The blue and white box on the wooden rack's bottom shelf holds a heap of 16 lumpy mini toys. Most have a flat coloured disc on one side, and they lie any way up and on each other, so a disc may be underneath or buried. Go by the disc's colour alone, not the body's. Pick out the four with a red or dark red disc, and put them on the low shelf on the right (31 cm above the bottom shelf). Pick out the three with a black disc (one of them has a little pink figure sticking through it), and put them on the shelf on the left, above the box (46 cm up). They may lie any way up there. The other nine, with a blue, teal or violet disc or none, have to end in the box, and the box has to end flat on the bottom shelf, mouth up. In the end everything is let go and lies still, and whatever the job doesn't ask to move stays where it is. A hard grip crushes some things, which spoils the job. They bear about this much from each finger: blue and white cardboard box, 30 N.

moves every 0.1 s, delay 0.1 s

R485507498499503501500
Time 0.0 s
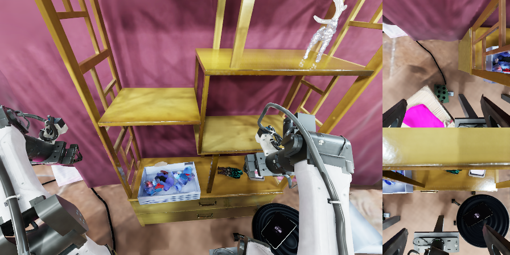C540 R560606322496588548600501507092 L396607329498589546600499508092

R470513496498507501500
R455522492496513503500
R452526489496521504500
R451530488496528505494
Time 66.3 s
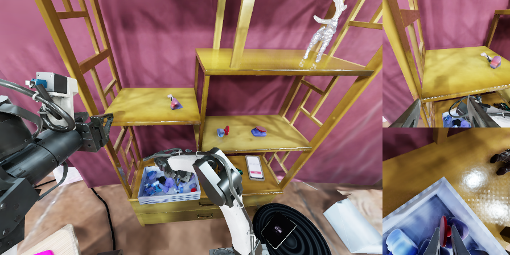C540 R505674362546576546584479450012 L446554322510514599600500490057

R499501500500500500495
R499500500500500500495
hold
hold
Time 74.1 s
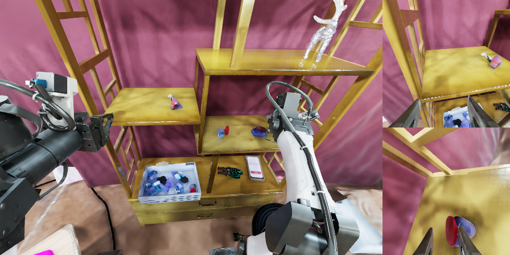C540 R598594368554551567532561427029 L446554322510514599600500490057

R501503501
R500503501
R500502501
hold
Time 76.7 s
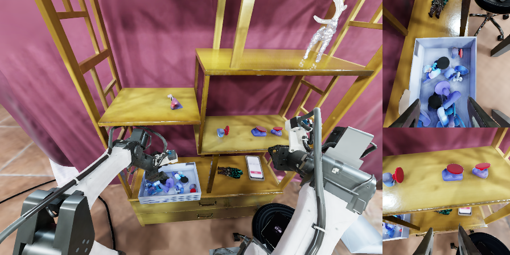C540 R571590330498550586600503500029 L480643345560578518513513402057

R490496499503494498500 L520528530500529509500
R493498499502496500500 L516527516501520506500
R494498499502497500500 L514526504501512503500
R495499499 L509516498501506501500
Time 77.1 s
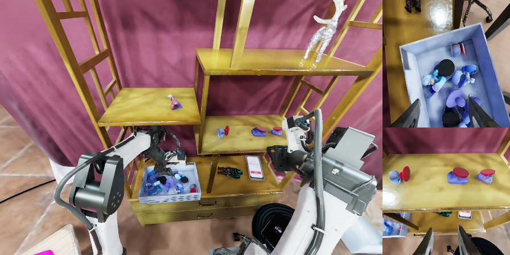C540 R570589330495548587600499506029 L486654353555584500486509401057

R497500499 L506511496499503500500
R498501500 L502510495497502500500
R500503500 L502509495497502500500
R501503500 L502509496
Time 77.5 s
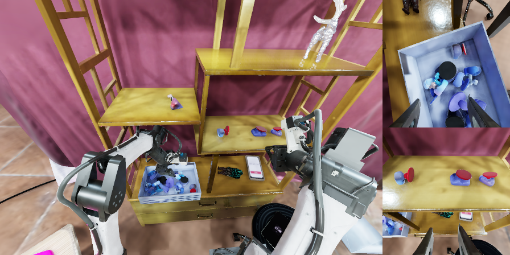C540 R568588329494547588600499507029 L488655353554584500484511402057

R501503500 L502509496
R501503500 L502507496
R501502500 L502504496
L502502497
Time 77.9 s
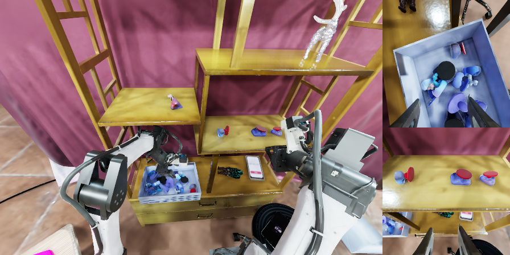C540 R568588329494547588600499507029 L488656353554584499482510402057

L501501498
hold
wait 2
L511512499500499499500
L521525498499498499500
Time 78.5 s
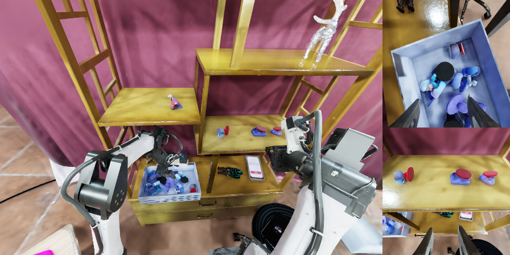C540 R568588329494547588600500507029 L488657352554584498482510402057

L527534496498498499500
L526537496496497500500
L520530498496496500500
L515524499497496500500
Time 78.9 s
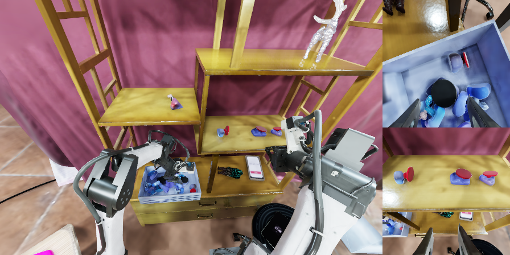C540 R568588329494547588600500507029 L497669351555584497480510403057

L509515501498496500500
L506510501499496501500
L504505502499496501500
L502502503500497501500
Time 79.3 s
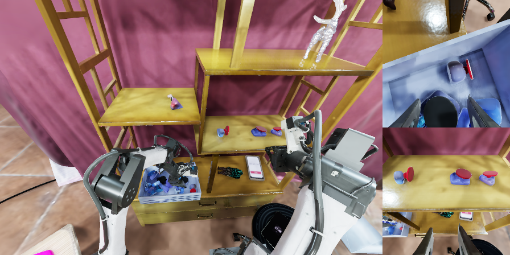C540 R568588329494547588600500507029 L501674350555583496481508402057

L500501504500497501495
L499501504501498501495
L499501504501498501494
L499501504501498501494
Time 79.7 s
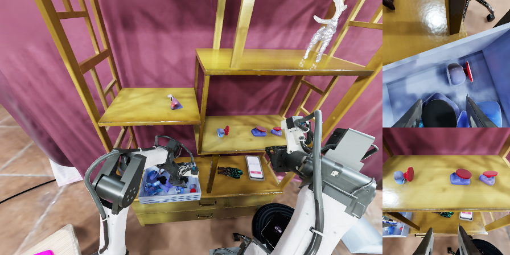C540 R568588329494547588600500507029 L501675350555583496482508402052

L499501503500498501494
L499501502500498501494
L499501502500499501494
L499500501500500501494
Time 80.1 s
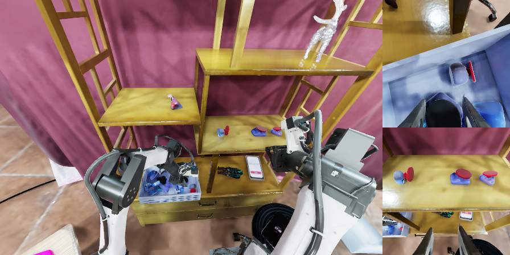C540 R568588329494547588600500507029 L501675351555584497483508402043

L500500500500500500494
L500500501500500500494
L500500500500500500495
L503480503503500499495
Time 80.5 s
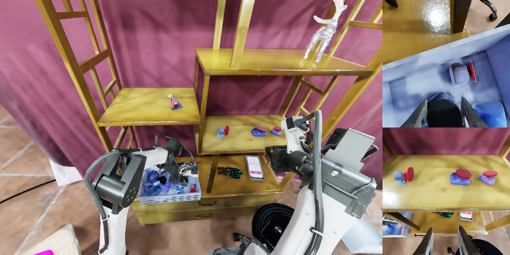C540 R568588329494547588600500507029 L501675351555584498484508402040

L507461506507500498507
L509453505507500497500
L512446505509500496500
L512444504509500496500
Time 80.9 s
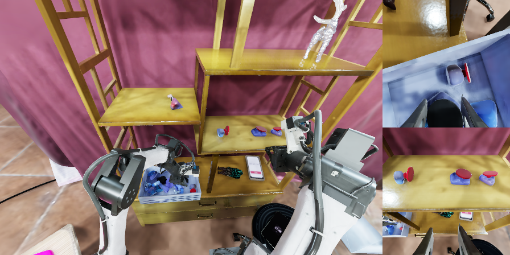C540 R568588329494547588600500507029 L502672349554584497483507402040

L512446500507500496500
L509457502507500496500
L507466505507500496500
L504473506506499497500
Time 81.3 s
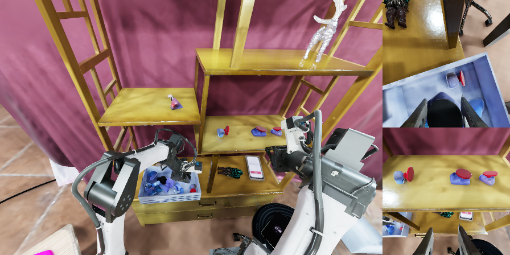C540 R568588329494547588600500507029 L504663348554584498483508402040

L504475506506500497500
L504474506506500497500
L504474506506500496500
L504477505506500497500
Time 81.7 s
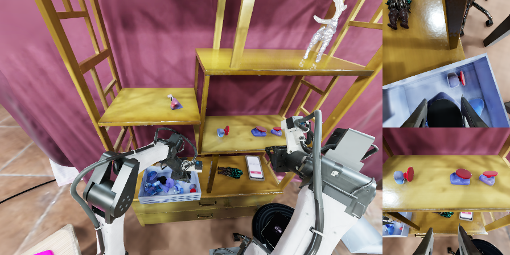C540 R568588329494547588600500507029 L504661349554584499484510402040

L503486503504500498500
L501495501
hold
hold
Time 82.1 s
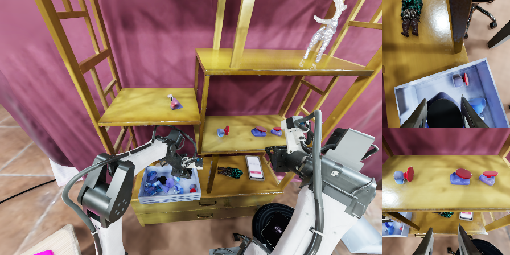C540 R568588329494547588600500507029 L505656350556583503484515402040

hold
L496503487502498502500
L491504474505496504500
L484494462511490506500
L478484460516484506500
L477459468515480502500
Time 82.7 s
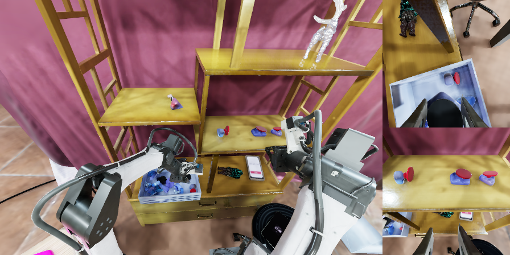C540 R568588329494547588600500507029 L503653341555583513487524404040

L477442477512478499500
L478438482508479497500
L480441482506481496500
L483435487507482494500
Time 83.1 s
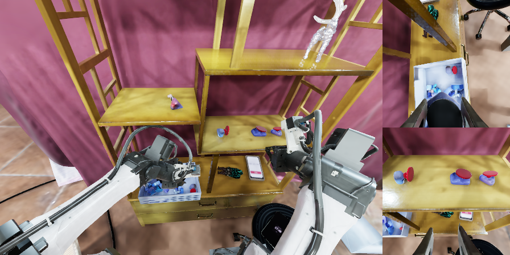C540 R568588329494547588600500507029 L497632330553577535505538408040

L483432487507483493500
L483430489507482492500
L483430491508482492500
L485434499507481493500
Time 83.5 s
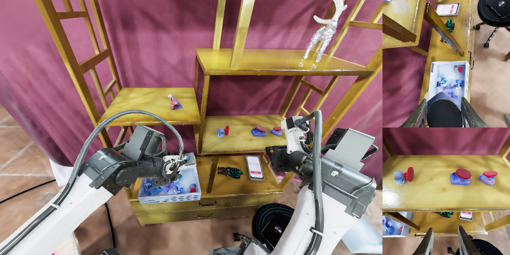C540 R568588329494547588600500507029 L492608323554569548521544413040

L486439506505481494500
L485439510505480493500
L484438513506480492500
L480436520508478491500
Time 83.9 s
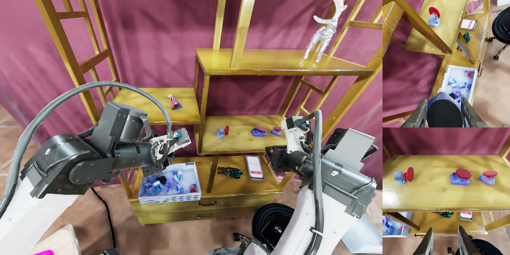C540 R568588329494547588600500507029 L488583321552559562539548421040

L476435527509477490500
L477446545507476491500
L478456560506475492500
L482474573504478493500
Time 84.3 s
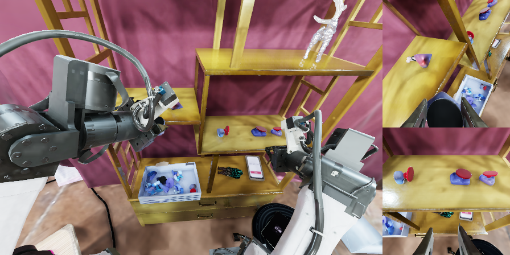C540 R568588329494547588600500507029 L482558328545543578560550438040

L484487578502481494500
L486504568501485496500
L489515557499488498500
L490522535498493499500
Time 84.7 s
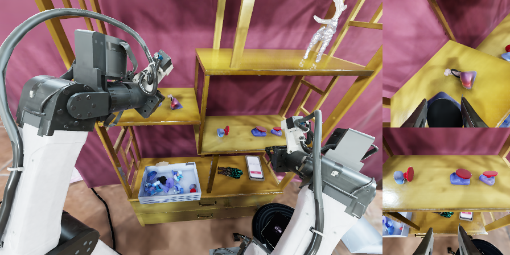C540 R568588329494547588600500507029 L477551349532536588574548453040

L492525524498495500500
L495526516497497500500
L496520509498497500500
L496512507
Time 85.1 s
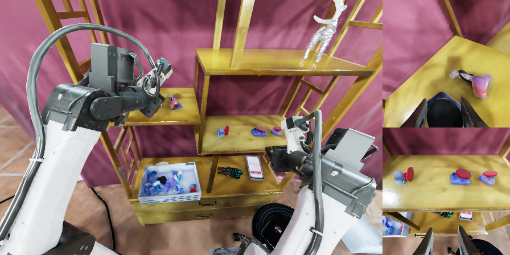C540 R568589329494547588600500507029 L476557355529536589576547456040

L496511507
L497506506499498501526
L497501503500498501526
L497501503500498501513
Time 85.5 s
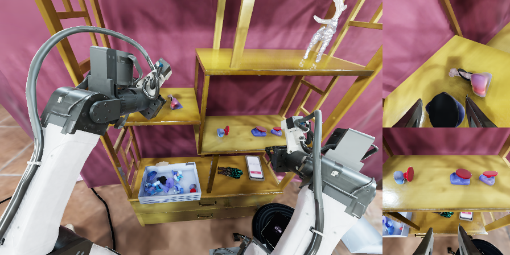C540 R568589329494547588600500507029 L476557355529536589577546456059

L497501503
L497502504
L496502504
L496502504
L496503504
L498503504
L498503504
L498503503
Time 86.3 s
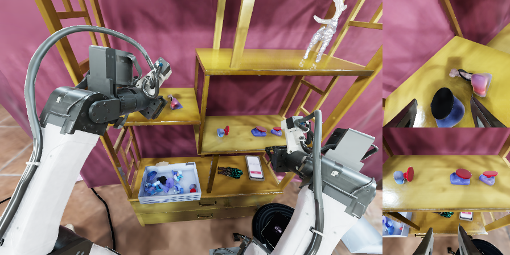C540 R568589329494547588600500507029 L476557355529535589577547456065

L499503503
L499503503
L500503503
L500503503
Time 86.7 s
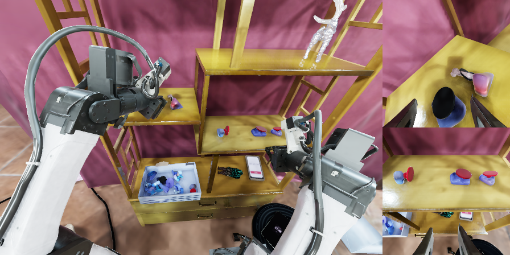C540 R568589329494547588600500507029 L475557355528535589577547457065

L501503502
L501503502
L501503502
L501503502
L501503502
L501503502
L501502502
L501502502
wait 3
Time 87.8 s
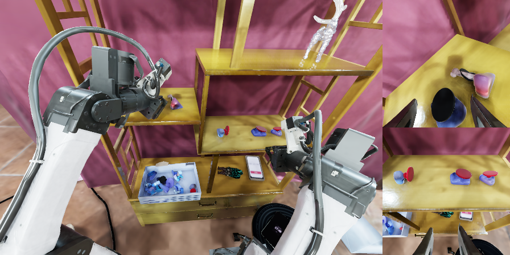C540 R568589329494547588600500507029 L475558356528536589577547457065

hold
L496490484
L492480468502500500500
L491486453500501501500
L492495444498501502500
L493512434495503503500
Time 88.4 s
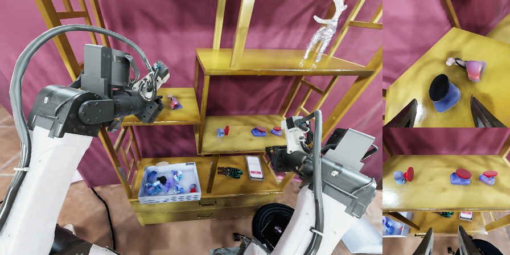C540 R568589329494547588600500507029 L474558348527541587576547454065

L492529432493503504500
L492548446490503505500
L492557460490502506500
L495568480488501507500
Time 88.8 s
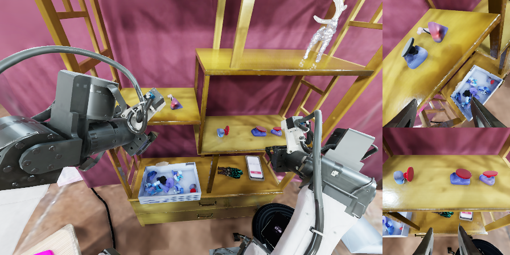C540 R568589329494547588600500507029 L472570327529551581569547445065

L498574493487501507500
L500575503486502507495
L501574507485503507495
L502573512485503507494
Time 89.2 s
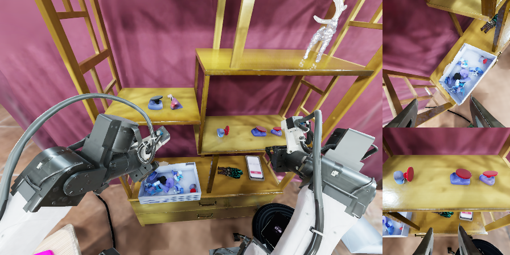C540 R568589329494547588600500507029 L471596325524566571564544437062

L503574514485504507495
L504572518485505507494
L503570521485506506495
L503567526484506505494
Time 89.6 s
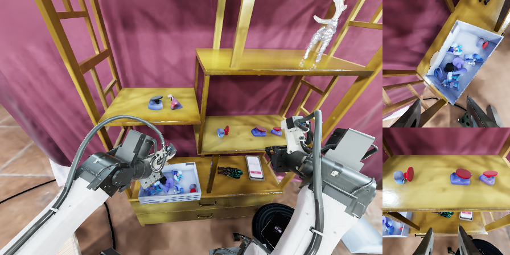C540 R568589329494547588600500507029 L471622331518579558560539430054

L503567528482507505500
L501561534477508506495
L499554537474509506500
L499529539476509504500
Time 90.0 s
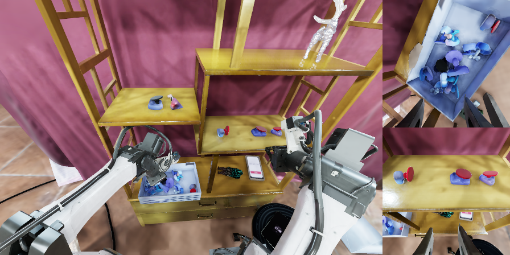C540 R568589329494547588600500507029 L470646341511593536554524420047

L500507538480509502500
L503503526489507499500
L506511515496505497500
L505509503499504497500
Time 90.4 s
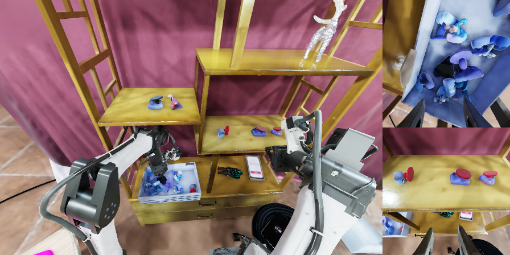C540 R568589329494547588600500507029 L468655351507599512548507413046

L504503501500502497500
L503502498
L503502498
L503502498
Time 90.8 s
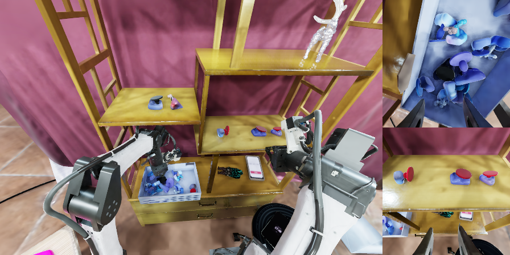C540 R568589329494547588600500507029 L469656352507599512547507412046

L503501498
L502501499
hold
hold
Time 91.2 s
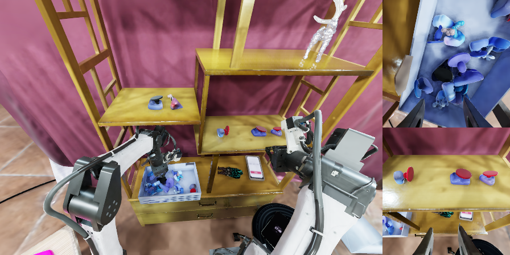C540 R568589329494547588600500507029 L470656351509599511546506412046

hold
hold
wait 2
L503502503500501507500
L507504507500502513500
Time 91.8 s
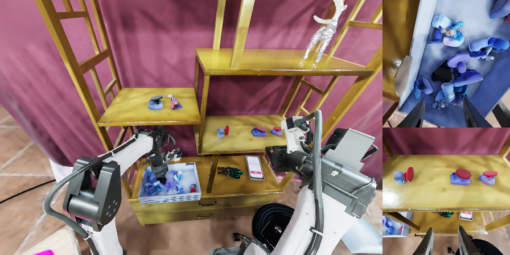C540 R568589329494547588600500507029 L470657351510599511546505412046

L505521508499501517500
L504533508499501518500
L496534508500499513500
L490531506501498509500
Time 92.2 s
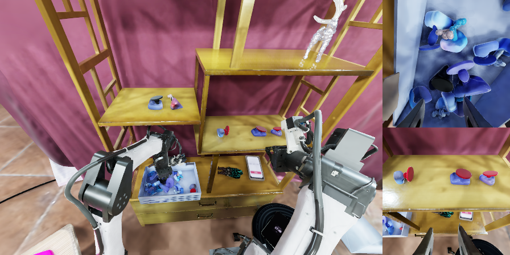C540 R568589329494547588600500507029 L472665353498600507542508410046

L490523502500498506500
L493519501500498505500
L495514501500499504500
L495512500500499503500
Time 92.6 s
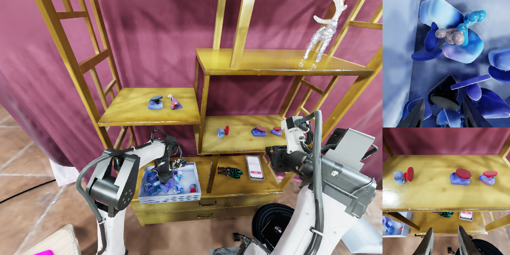C540 R568589329494547588600500507029 L471673354494600508542509410046

L498507500
L499504499500499501500
L499503500500499501495
L499502500500499502495
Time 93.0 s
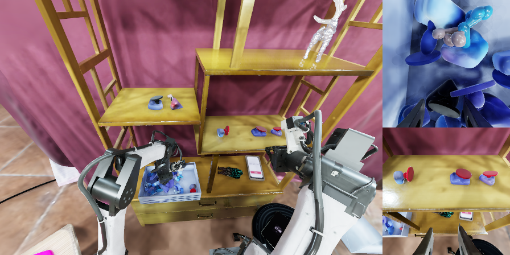C540 R568589329494547588600500507029 L470675354494600508542510410045

L499501500500499502494
L499501500500499502494
L499501500500499502494
L499501500500499502495
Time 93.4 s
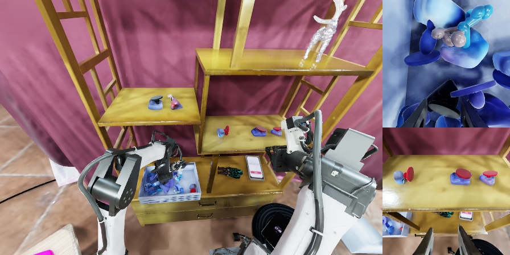C540 R568589329494547588600500507029 L470676354494600508542510410040

L504488504501499501495
L509475509502500500507
L509465513503500500500
L510459515505500499500
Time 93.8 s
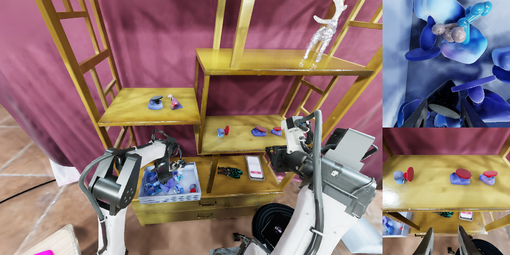C540 R568589329494547588600500507029 L470673354492600506543508410040

L510457513504501499500
L509455511504501499500
L509466512505501499500
L507480509504501499500
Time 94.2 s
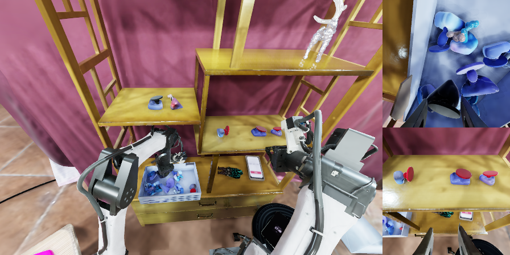C540 R568589329494547588600500507029 L472662356493600507543509410040

L505489504
L504491503
L504491504
L504491504
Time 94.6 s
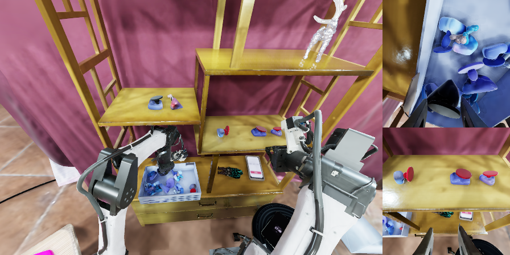C540 R568589329494547588600500507029 L472660357493599507543510410040

L504492503
L503495502
L501497501
L500498501
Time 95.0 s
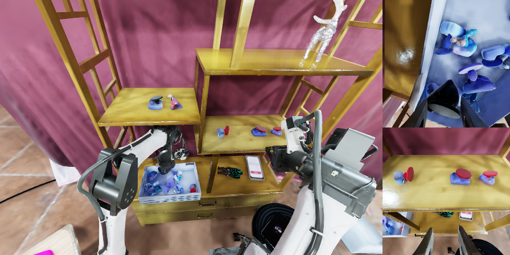C540 R568589329494547588600500507029 L473658358493599509543511410040

hold
hold
L499492488506498500500
L497485476512497501500
L494472459521494500500
